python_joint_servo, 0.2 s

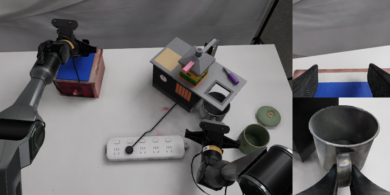R joints 21 115 -31 59 -57 -13, 369 -215 58, 86 -24 -44, -26 -97 3, 15. L joints -5 139 -120 0 29 1, 642 232 142, 74 -7 -67, -11 -99 -2, 60. Camera 8 6 847, 51 -1 -86, -2 -100 0
right.servo_j([0.370, 2.014, -0.543, 1.036, -1.001, -0.227])
right.gripper.move(0.015)
left.servo_j([-0.081, 2.418, -2.087, 0.007, 0.513, 0.018])
left.gripper.move(0.060)

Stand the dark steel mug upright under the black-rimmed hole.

right.servo_j([0.353, 2.062, -0.556, 0.984, -1.007, -0.170])
right.gripper.move(0.000)
left.servo_j([-0.081, 2.414, -2.086, 0.015, 0.515, 0.004])
